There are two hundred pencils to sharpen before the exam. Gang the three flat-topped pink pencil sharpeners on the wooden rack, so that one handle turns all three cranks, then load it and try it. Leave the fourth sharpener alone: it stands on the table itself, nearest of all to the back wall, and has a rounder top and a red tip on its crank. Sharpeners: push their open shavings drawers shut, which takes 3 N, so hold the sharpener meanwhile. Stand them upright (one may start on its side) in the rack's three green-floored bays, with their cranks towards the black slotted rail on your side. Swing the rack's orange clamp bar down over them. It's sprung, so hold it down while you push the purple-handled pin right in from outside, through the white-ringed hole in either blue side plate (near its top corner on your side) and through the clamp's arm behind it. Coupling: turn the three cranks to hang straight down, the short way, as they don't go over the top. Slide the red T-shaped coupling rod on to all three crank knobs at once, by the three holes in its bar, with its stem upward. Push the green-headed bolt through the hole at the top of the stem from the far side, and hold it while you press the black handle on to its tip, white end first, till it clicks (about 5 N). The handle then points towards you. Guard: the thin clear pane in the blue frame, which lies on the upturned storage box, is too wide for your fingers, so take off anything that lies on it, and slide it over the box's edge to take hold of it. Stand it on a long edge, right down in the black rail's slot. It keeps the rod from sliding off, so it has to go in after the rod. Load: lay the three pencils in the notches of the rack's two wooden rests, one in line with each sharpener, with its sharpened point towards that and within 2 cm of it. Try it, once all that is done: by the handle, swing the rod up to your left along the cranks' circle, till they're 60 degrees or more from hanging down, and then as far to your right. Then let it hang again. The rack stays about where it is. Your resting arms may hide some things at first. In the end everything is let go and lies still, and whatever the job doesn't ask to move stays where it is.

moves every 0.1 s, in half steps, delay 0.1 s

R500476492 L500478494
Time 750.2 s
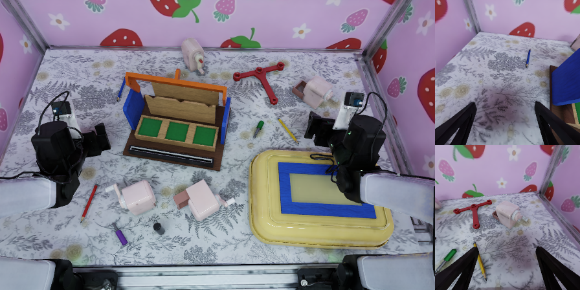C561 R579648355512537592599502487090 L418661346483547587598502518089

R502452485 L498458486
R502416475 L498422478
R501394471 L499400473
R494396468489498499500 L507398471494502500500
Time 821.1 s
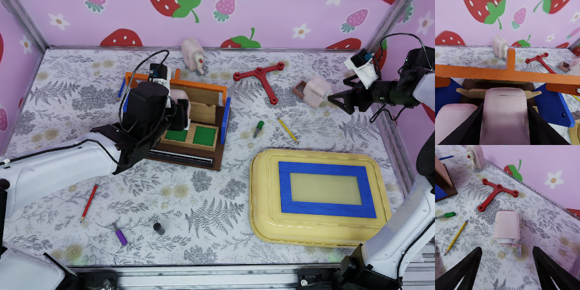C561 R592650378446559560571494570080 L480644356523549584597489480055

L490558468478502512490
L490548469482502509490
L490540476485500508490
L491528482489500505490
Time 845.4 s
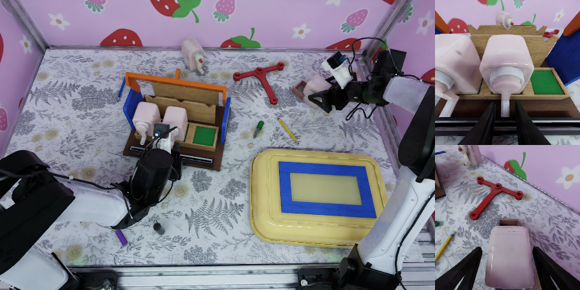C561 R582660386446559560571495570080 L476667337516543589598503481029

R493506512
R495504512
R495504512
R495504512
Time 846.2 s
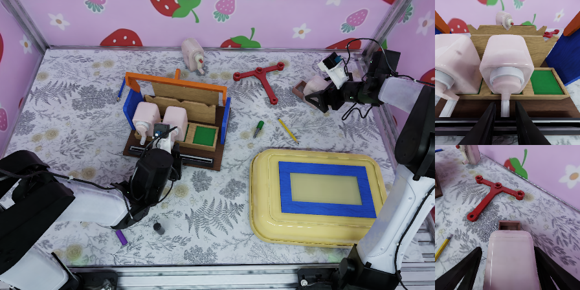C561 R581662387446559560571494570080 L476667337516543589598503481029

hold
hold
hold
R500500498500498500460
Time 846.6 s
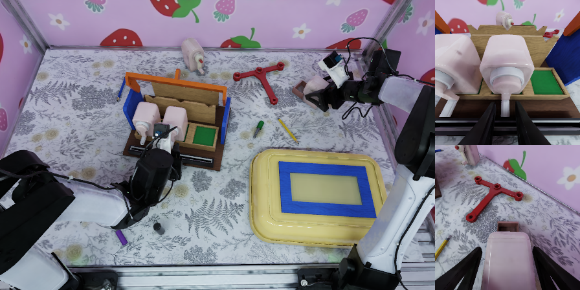C561 R581661388446559560572494570080 L475667337516543589598503481029

R500500498500498500460
R500500498500498500460
R500500498500498500460
R500502498498498500460
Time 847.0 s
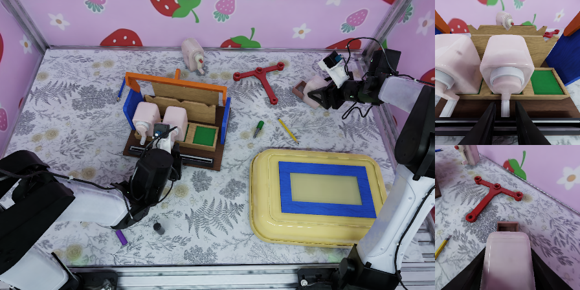C561 R581661388447559560572494570056 L475667337516543589598503481029

R500500498499498502460
hold
hold
hold
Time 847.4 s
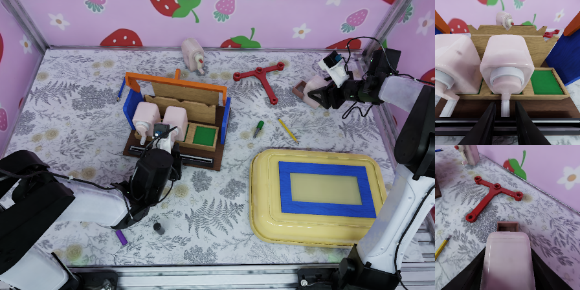C561 R581661388446559560571494570056 L475667337516543589598503481029

hold
R498484499 L499494490500500500505
R498466499 L501490479500500500505
R478444502500500500490 L497478466
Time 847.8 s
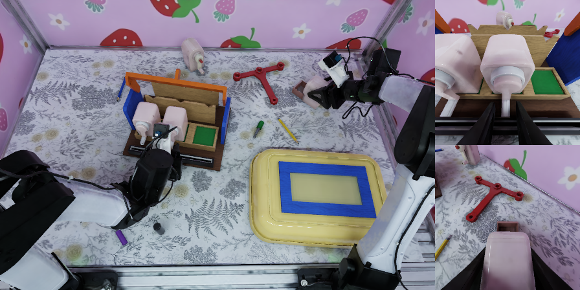C561 R581661388446560559571495570056 L475668336515544589598504482032

R459424508503502497490 L497460455
R460424512507502496490 L498458468
R444412516507506494490 L494460475
R439402522508510492490 L488468478496498501500
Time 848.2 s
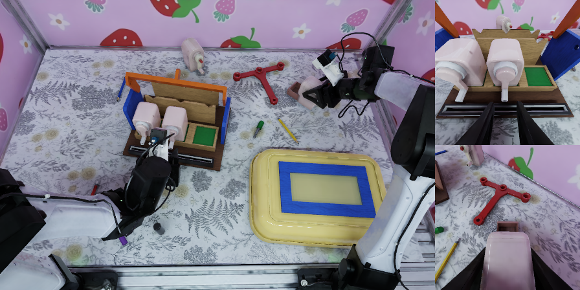C561 R575660387445562555570499571056 L475663331516542589598503481034

R434392525508516490490 L487464474
R428386525508518492490 L473456476492500500500
R429386520509522494490 L459456477488500503500
R434390517507526494490 L448458476484502504500
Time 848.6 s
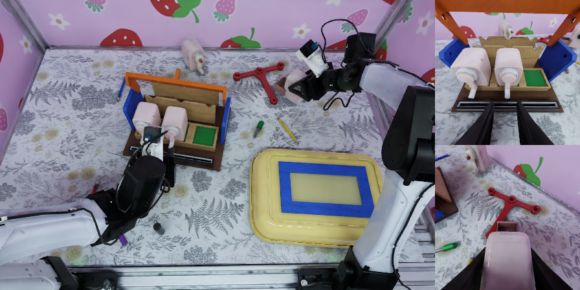C561 R562654388448566554572499570056 L473656328516543589598503481034

R461406516509524496490 L460478481484502504500
R450396513509528496490 L448470476477506508500
R435384510512532497490 L432458470469510510500
R417366505514536498490 L411430467469512508500
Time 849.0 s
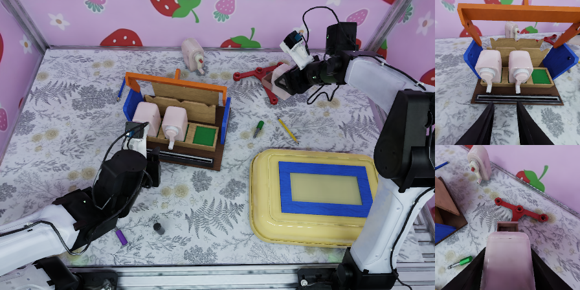C561 R552649388454570555577500564056 L463650325513549586599503483034

R436372506519528501490 L443444471476514504500
R443368504521530503490 L446464458469518510500
R451366502522536507490 L440474451462520512496
R446358497523540509490 L417450451459518510500
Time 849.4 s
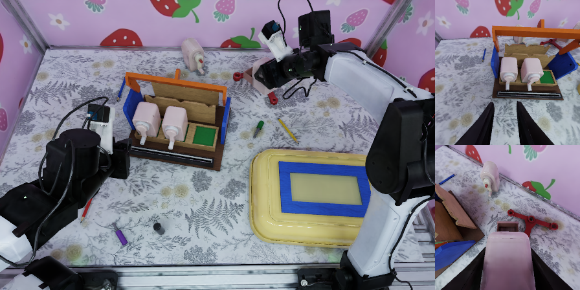C561 R537640386459570558582499558056 L450639323512557581599502483033

R429342487528540512490 L413424450465520507500
R449358492528530512490 L457448453474524503500
R456354490529534515490 L461460446470526504500
R461350485530538519490 L459464442466528503500
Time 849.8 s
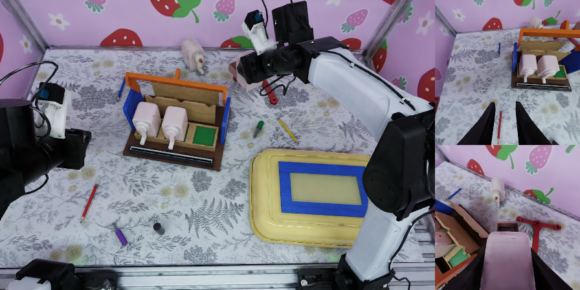C561 R523630382464568564587500549056 L434627320509568573599504484030

R453340479532542521490 L433438449468522502500
R463354483532532519490 L463450460481520499500
R464358478530528521490 L496476462485524498500
R474370478527528524490 L515492463486524495500
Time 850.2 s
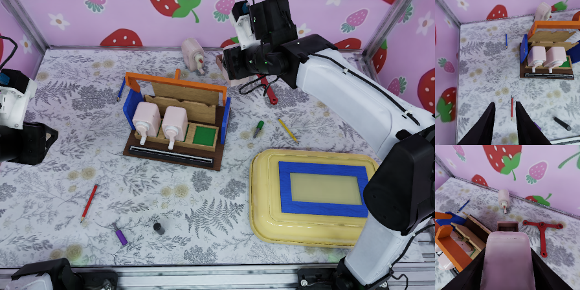C561 R513620377468564570591502540056 L422619317508577563598505482030

R473376476525530525490 L508480473491518496500
R460382465523526525490 L504474484497512497500
R449388453521522526490 L510478489501510496500
R447394447519518526490 L514484490503508495500
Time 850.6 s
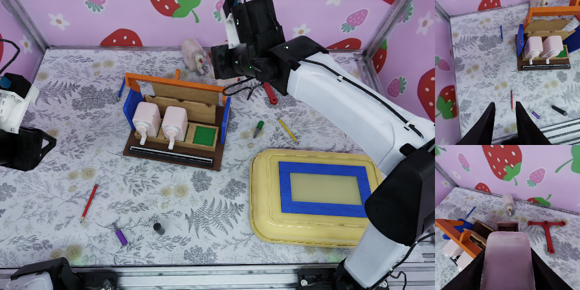C561 R505614371470561573594507533056 L421619313512581557597503475030

R451404444517518525490 L513484493503508495500
R459414444514520523490 L511482495505506495500
R466418447514522523490 L511482495505506495500
R467420444514522523490 L508482498505504497500
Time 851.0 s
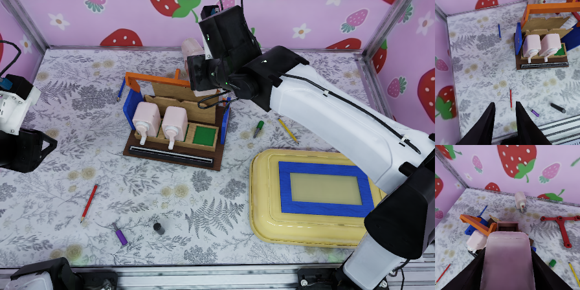C561 R494613362468562572594511532056 L422619313513581557596502474030

R469424444514522523490 L506486499
R474428445512522522490 L503490497
R476440446510522522490 L501496498
R476450446507522521490
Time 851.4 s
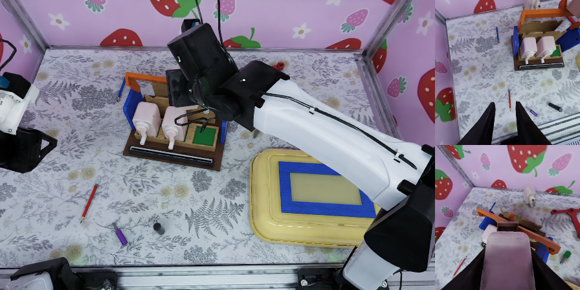C561 R485612351467562571594516530056 L423617312516580558596502472030

R477454448509522520490
R481472449508520515490
R483488451504518509490
R490502451503518503490
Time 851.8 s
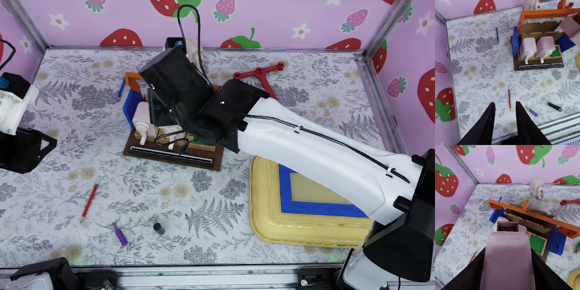C561 R477614339467564569594520527056 L423617312516580558596502472030

R492512452504518499490
R492526451503518495490
R494538452502518491490
R499546455503518489490
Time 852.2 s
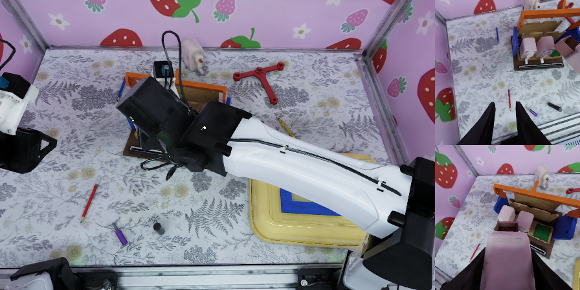C561 R473618330469568567595518526056 L423617312516580558596502472030

R507548455505520488490
R511542460505520488490
R520544466510526489490
R528550472512530489490
